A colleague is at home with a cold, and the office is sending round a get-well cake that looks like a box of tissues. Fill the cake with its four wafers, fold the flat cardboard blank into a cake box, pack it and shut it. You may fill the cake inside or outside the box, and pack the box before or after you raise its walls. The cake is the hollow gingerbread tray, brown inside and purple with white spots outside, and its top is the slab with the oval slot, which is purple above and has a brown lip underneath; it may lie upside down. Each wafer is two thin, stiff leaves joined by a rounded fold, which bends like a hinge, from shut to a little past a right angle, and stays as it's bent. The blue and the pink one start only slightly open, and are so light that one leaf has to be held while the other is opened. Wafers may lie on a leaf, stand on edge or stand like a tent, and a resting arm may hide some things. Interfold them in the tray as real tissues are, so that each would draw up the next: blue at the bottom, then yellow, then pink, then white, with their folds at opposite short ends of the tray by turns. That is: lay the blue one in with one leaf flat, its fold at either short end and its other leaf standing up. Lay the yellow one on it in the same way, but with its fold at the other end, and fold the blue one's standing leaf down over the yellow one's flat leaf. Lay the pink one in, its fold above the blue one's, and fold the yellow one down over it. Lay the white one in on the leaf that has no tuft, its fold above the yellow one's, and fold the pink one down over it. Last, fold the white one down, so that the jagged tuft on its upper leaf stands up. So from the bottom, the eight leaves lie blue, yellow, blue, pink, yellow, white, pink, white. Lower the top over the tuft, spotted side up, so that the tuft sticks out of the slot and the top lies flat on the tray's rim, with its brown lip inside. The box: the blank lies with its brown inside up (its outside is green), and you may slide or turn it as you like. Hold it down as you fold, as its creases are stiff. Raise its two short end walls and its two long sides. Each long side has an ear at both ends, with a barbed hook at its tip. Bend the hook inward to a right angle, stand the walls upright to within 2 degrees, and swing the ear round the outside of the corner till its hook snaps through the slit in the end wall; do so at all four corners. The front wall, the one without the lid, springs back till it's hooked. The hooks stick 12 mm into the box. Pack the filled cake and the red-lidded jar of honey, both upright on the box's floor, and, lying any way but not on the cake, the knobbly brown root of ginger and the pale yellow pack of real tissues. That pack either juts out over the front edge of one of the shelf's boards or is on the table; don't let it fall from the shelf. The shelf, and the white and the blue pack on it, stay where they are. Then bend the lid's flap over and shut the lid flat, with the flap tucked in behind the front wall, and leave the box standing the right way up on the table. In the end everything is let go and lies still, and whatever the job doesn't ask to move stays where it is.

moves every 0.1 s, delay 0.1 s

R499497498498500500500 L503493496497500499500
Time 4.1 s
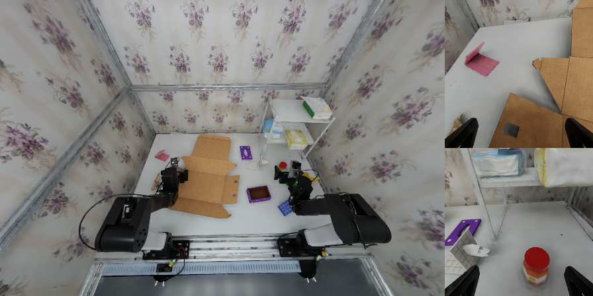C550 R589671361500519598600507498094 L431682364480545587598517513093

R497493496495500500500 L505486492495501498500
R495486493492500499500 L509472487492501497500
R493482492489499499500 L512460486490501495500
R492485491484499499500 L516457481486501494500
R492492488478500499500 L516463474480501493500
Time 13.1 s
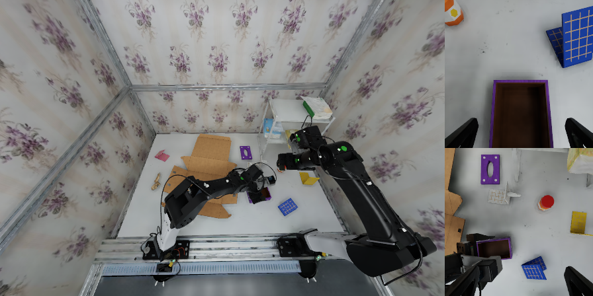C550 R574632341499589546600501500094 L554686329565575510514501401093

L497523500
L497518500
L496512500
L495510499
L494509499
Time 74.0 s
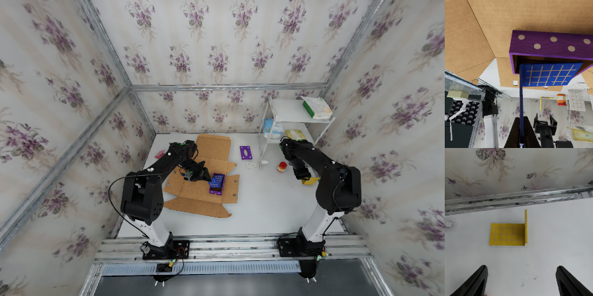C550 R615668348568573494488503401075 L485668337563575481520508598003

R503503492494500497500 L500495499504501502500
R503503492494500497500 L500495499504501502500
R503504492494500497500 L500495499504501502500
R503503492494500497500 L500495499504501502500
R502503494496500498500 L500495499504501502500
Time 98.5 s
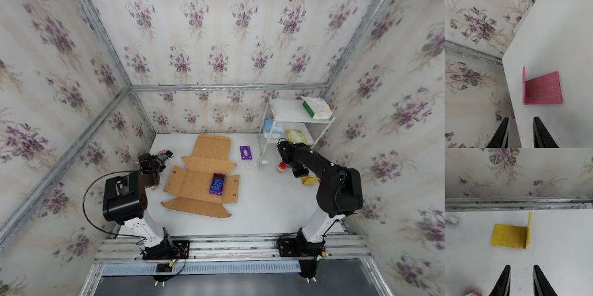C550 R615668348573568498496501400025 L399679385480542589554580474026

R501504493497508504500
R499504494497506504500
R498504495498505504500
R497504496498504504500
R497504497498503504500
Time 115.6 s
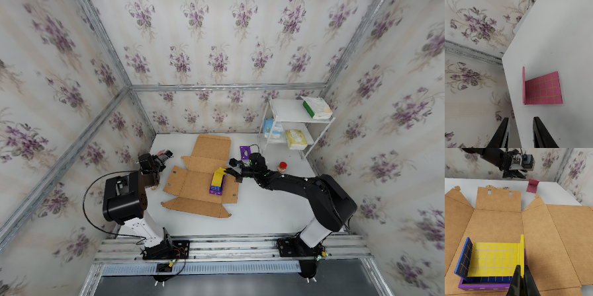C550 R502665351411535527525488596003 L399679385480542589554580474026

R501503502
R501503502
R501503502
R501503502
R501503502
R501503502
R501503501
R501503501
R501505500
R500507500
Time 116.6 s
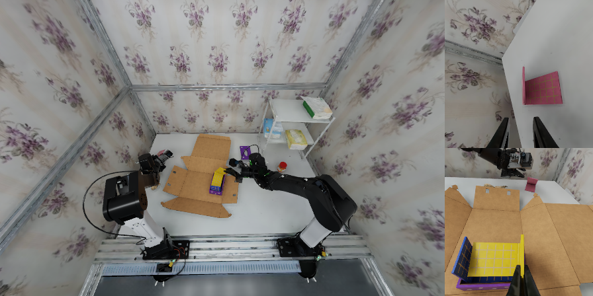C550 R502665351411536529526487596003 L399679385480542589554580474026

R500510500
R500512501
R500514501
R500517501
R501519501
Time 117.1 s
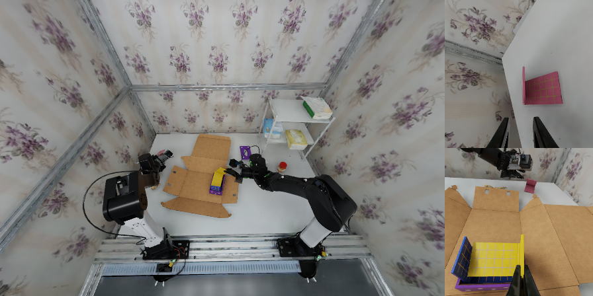C550 R503665351411534530526485595003 L399679385480542589554580474026

R502519500
R502520499496500495500
R501521499494500493500
R500522499492499490500
R499522499492499489500
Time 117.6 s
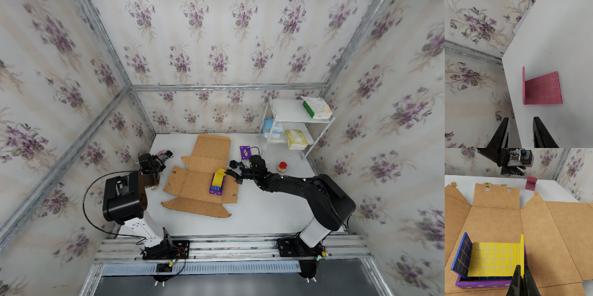C550 R503668351412537529526487596003 L399679385480542589554580474026

R498518501493499489500
R498519501493499488500
R498519501493499488500
R498520501493499488500
R498522501493499487500
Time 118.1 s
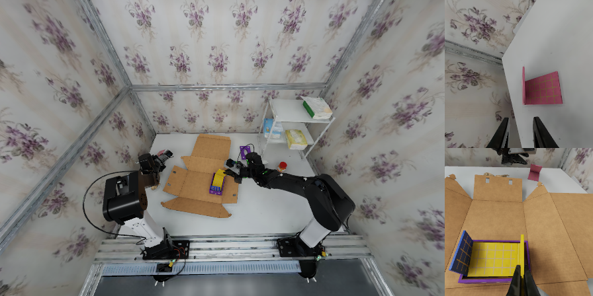C550 R502669351415546527525490596003 L399679385480542589554580474026

R498524501492498486500
R497524501492498485500
R498524501491498484500
R498524500491499484500
R499525499491499484500
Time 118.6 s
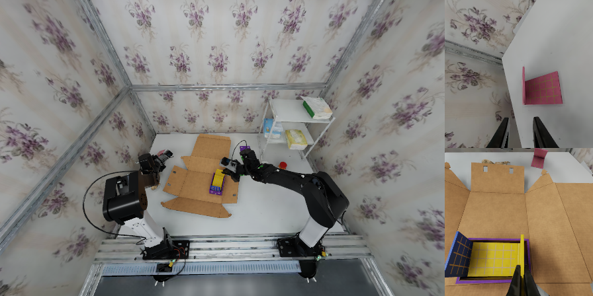C550 R499671353422558523523493597003 L399679385480542589554580474026

R500526499492499485500
R500527500493499487500
R501525500494499489500
R500521502496499492500
R499515504498498495500
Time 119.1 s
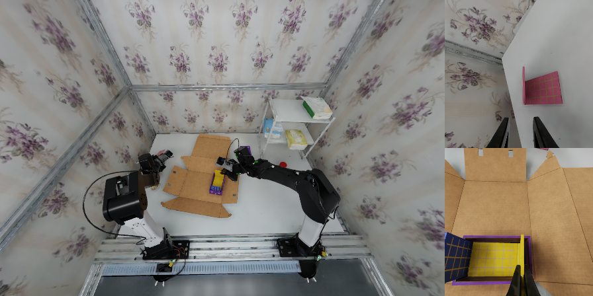C550 R498674353428566520523495597003 L399679385480542589554580474026

R498512506499498497500
R498510506500498497500
R499511504499499497500
R500511503499499497500
R500511502498499497500
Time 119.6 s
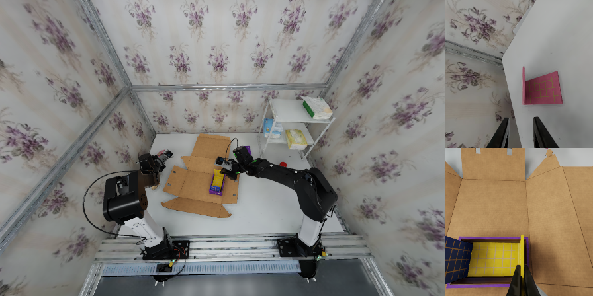C550 R497675355429567521522494597003 L399679385480542589554580474026

R500511502498499497500
R500511502498498498500
R500511502498498498500
R500511502498498498500
R499511502498498498500
R499511502498498498500
R500510500498499498500
R500507499
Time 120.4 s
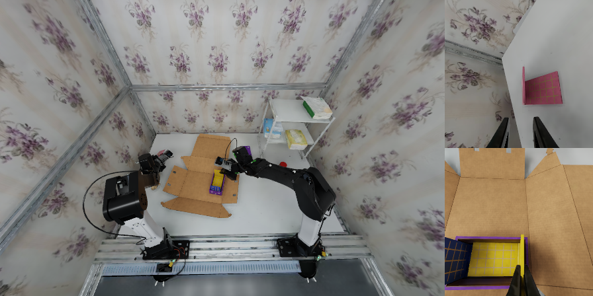C550 R497676355429567521522493597003 L399679385480542589554580474026

R500506499
R501506500
R501506500
R501506500
R501506500
R501506500
R500505500
R500503499
hold
R501502499
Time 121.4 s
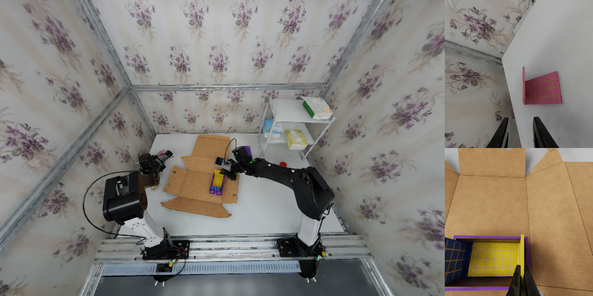C550 R497677355430568520522494597003 L399679385480542589554580474026

R501502499
R501502499
R500502498
R500502498
R500502498
R501502499
R501502499
R500502499499499499514
R500502498499499499514
R500502498499499500510
R500501498
R500501499
R500501498
hold
R500501498
R505488495
R510474493500500500500
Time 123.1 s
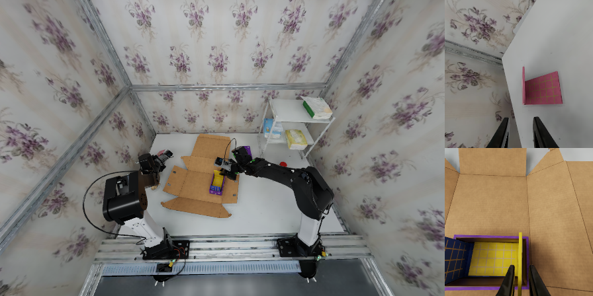C550 R497677355430569519521494598016 L399679385480542589554580474026

R510461476501500497500
R509447462503501496500
R501448448505503492500
R495462437504504487500
R487489439502506480500
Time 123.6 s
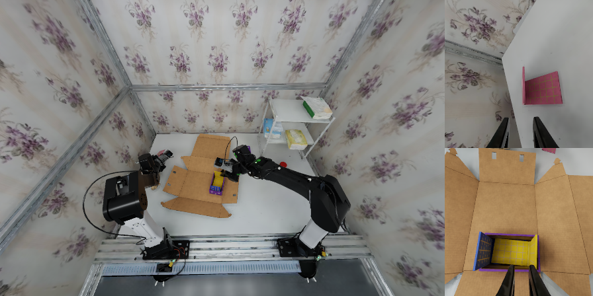C550 R495661340433571520517489598016 L399679385480542589554580474026

R485507450502510476500
R484518472504512477500
R486530486504512479500
R498541504503512484500
R508541514503510490500
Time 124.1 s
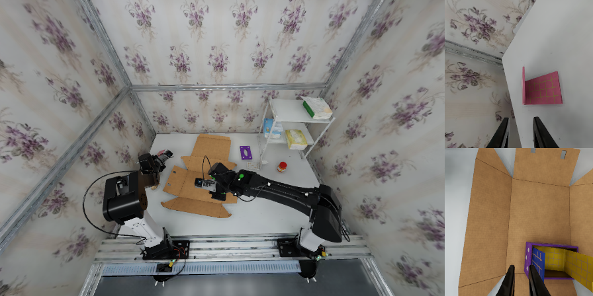C550 R483668322452585522514483598016 L399679385480542589554580474026

R513526526503508495500
R512515532503506499500
R509508538503505500500
R507506537503503501500
R504508534503501501500
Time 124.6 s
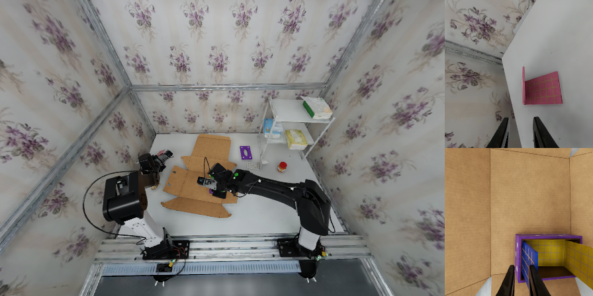C550 R488676331459588525521482596016 L399679385480542589554580474026

R502509532503500502500
R501514529503499502500
R500518526503499502500
R499519521502499502500
R499521516
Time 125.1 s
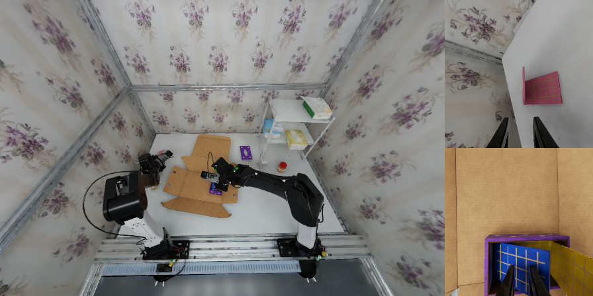C550 R490682342459588526521481596016 L399679385480542589554580474026

R499520512
R500520508
R501518506
R502516504
R503512504
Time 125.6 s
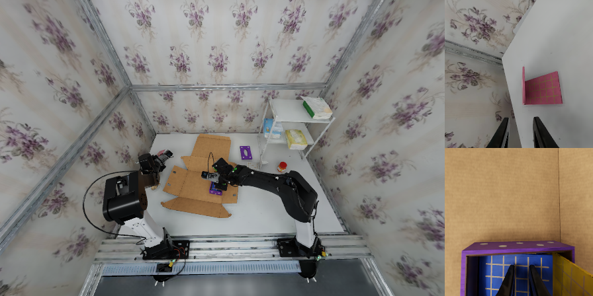C550 R489688345458587527520481596016 L399679385480542589554580474026

R504509503
R504507502
R504507501
R504497498
R504486495
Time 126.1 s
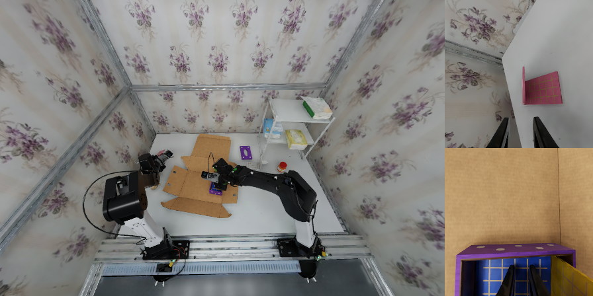C550 R489689346457586527520480596016 L399679385480542589554580474026

R504477494
R503468493
R502462495
R501460496503502502500
R501466496503502502500
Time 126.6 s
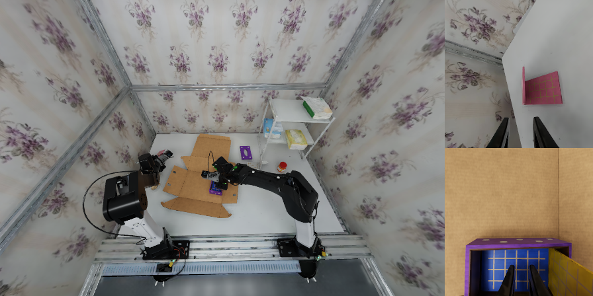C550 R490685345459588525520481596016 L399679385480542589554580474026

R502474496
R503481498
R503483499502502501500
R501483500502502501500
R501482501503502502500
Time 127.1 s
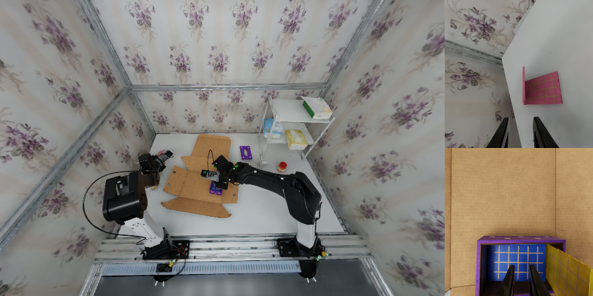C550 R490682343459588525519482596016 L399679385480542589554580474026

R500482502503502502500
R501484501503502502500
R501483501503502502500
R501483501503502502500
R501483501503502502500
R501484501503502502500
R501484501503502502500
R500485501502502502500
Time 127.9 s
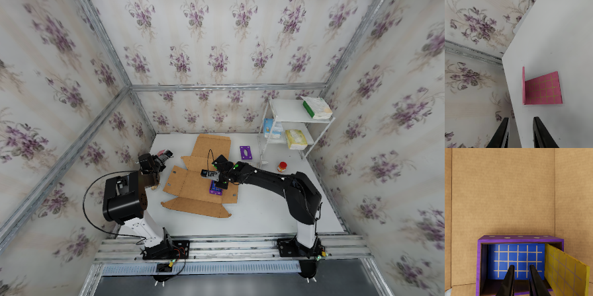C550 R490681343459588525519481596016 L399679385480542589554580474026

R500488501502502502500
R500489501502502501500
R500489501502502501500
R500489501502502501500
R500489501502502502500
R500490501502502502500
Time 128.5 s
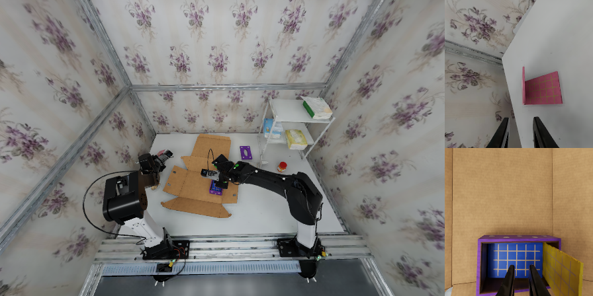C550 R490680343459588526520481596016 L399679385480542589554580474026

R500490501502502502500
R500490501502502502500
R500490501502502502500
R500490500
R500491500
R500494500
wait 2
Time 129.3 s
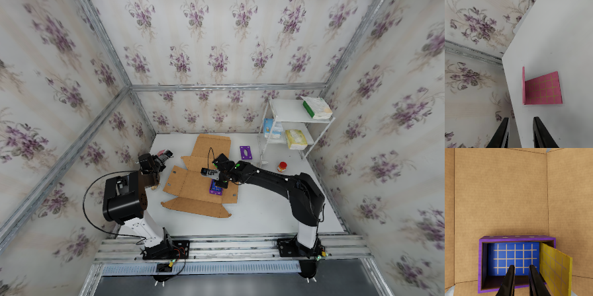C550 R490677344458586527521480596016 L399679385480542589554580474026

hold
L498507509
L496513517
L494515523
L492511525501499500500
L493503524
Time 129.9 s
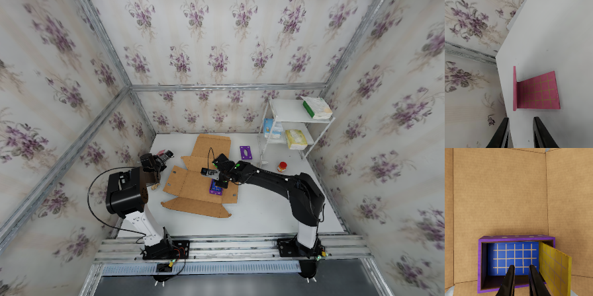C550 R490677344458586528522480595016 L398685388480545587555579472026

L494500524503499501500
L496500519503499500500
L497501515
L498499510
L499497507
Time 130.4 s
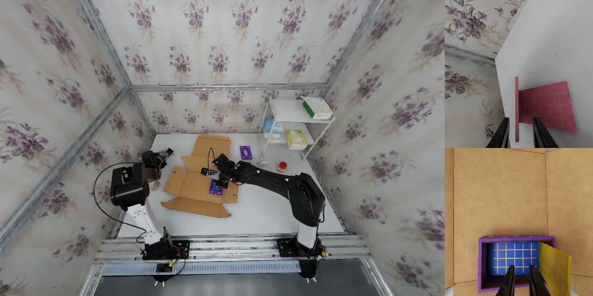C550 R490677344458586528522479595016 L396687394480544588555579473026

L499496506
L500497505
L500497505
L500497505
L500497505
L499497505
L499497505
L499498503
L499498502
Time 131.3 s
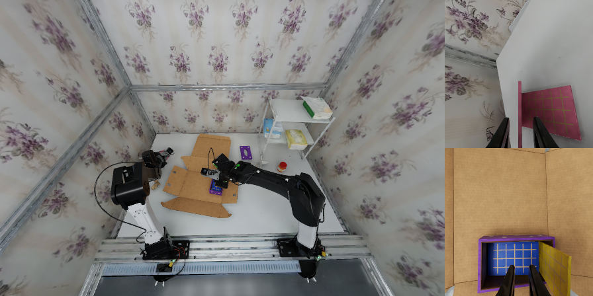C550 R490677344458586528522479595016 L396686396480543588555579474026

hold
hold
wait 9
R501485499500499500509 L500500500500500500495
R502469498500499500509 L500501500500500500495
R512452493500492502505 L500501500500500500490
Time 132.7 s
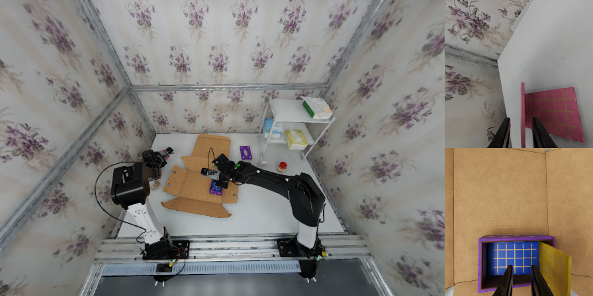C550 R490677343458587528522480596023 L396686396480542588555579475023

R521438489501486506500 L500500500500500500490
R532440482501479508500 L500500500500500500491
R539448480500475508500 L500500500500500500493
R542462476499472506500 L501485497500500500495
R540471471497470505500 L502469493500500500495
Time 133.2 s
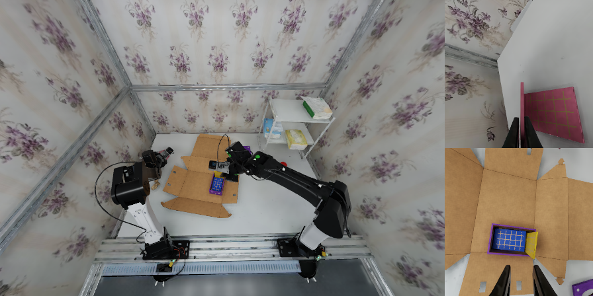C550 R499652340445580525508476597025 L396686396480542588555579475004

R538473468497468505500 L514453484497502498500
R538471467497468506500 L525437476496503495500
R535472467497469507500 L541438470492506491500
R532471469497470508500 L552454465487508487505
R526476470498473508500 L560477460481510483500
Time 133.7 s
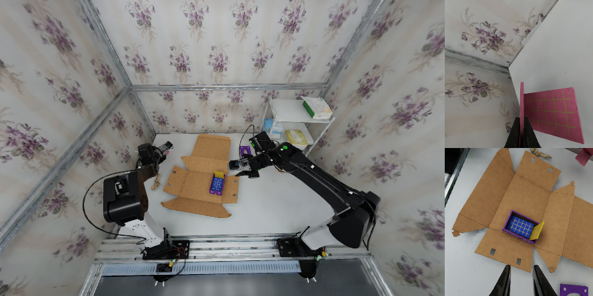C550 R515641334435576506480475595025 L403666391484544588557577472003

R523482471497476508500 L565490456478511480500
R517488474497481507500 L568495453476512479500
R513490479497484506500 L569494451477512479500
R509491483497488505500 L570492451478512479500
R506491487497491505500 L570492449478511479500
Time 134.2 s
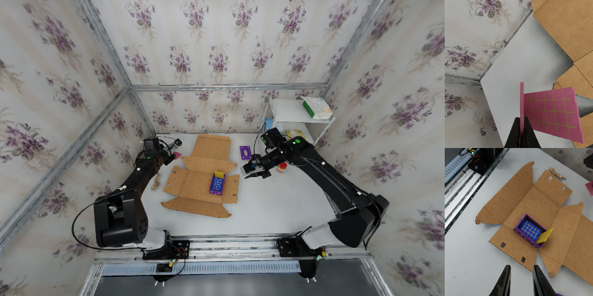C550 R523636328430571491461473588025 L430659378508564576566554447003

R503493490497494504500 L570491448478511479500
R502494492496496503500 L569490448478511479500
R501495493496497503500 L567488447479511479500
R501495494496498502500 L567486447479511478500
R501495495496499502500 L567484447479510478500
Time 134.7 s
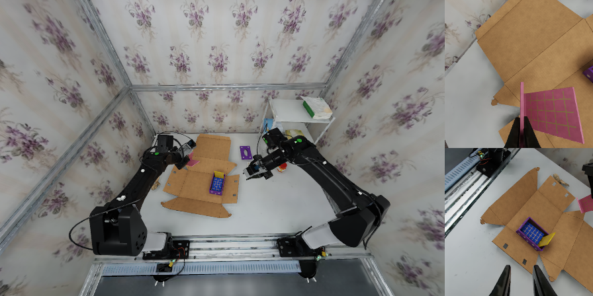C550 R524636326430570489458472586025 L455656366531575559566528430003

R501495495496499502500 L567482447479510478500
R501495495496499502500 L566481447479510479500
R501495495496499502500 L565481447479511479500
R501495495496499502500 L562482449480510479500
R501495495496499502500 L559485452480510479500
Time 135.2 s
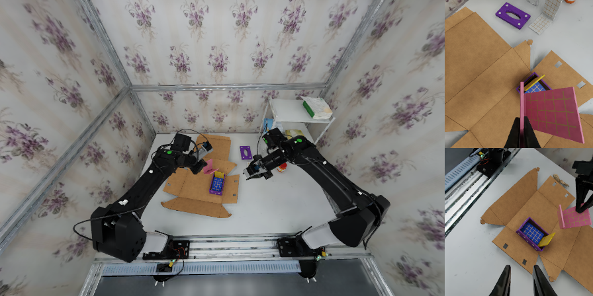C550 R524636326430570488457472586025 L485651349558575534556494418003

R501495496497499502500 L552488457481508481500
R500497498 L546490462483508483500
L537492469486506486500
L531494475488506488500
L521497481490504491500
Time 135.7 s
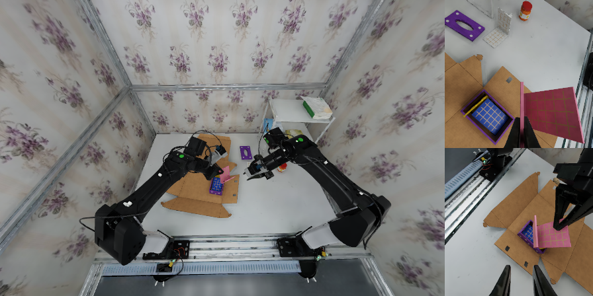C550 R524634325429569486457473586025 L503647337572567516546471416003

L515499485492504493500
L508500488494503495500
L504501489495503496500
R500502501 L501501490496503497500
R500502501 L500502490496503498500
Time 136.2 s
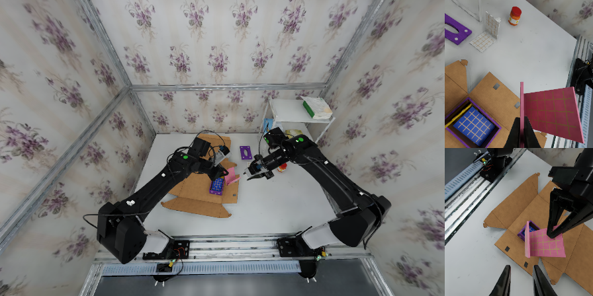C550 R524634325428568486457473586025 L506647335575565513544466417003

R500502501 L500503490497503498500
R500502501 L500503490497503498500
L500503490497503498500
L500503490496503499500
L500503490496503499500
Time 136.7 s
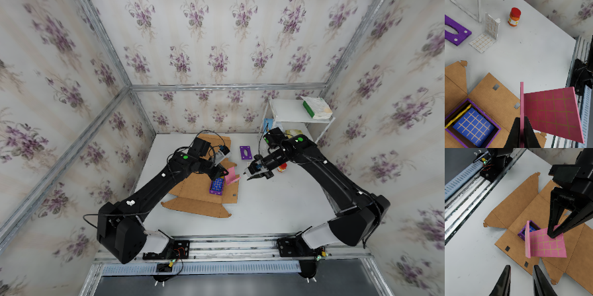C550 R524634325429568486457473586025 L507647336575564513544466417003

L499503490496503499500
L499502490497503499500
L499502489497503498500
L499502489497503498500
R495506500501500500500 L499502489497503498500
R490512501502500501500 L499502490497503498500
R487516501 L499501490497503498500
R486517500503500501500 L499500491498502499500
R485513500503500501500 L499499492
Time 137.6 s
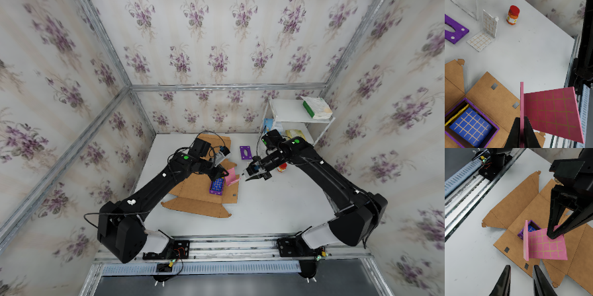C550 R522638325428568485457473586025 L507648335576564512543464417003

R487510501503501501500 L499500492
R490506501503502501500 L499500492
R492506501503502500500 L499500493
R493506500503502500500 L498500493
R493506499503501499500 L498500493
